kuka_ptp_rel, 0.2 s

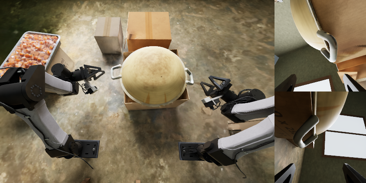R joints -37 122 32 84 -86 -104, 347 -359 243, 67 74 1, -9 8 99, 84. L joints 11 130 50 83 85 109, 401 219 243, 26 -97 -1, 34 10 -93, 84. Camera 93 2 762, 34 2 -94, 2 -100 -1

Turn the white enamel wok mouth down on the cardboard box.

R: PTP_REL {A1 0.19, A2 0.11, A3 -0.05, A4 0.60, A5 0.29, A6 0.18}
R: GRIP(85.1)
L: PTP_REL {A1 -0.06, A2 -0.32, A3 -0.05, A4 -0.95, A5 -0.09, A6 0.77}
L: GRIP(85.3)
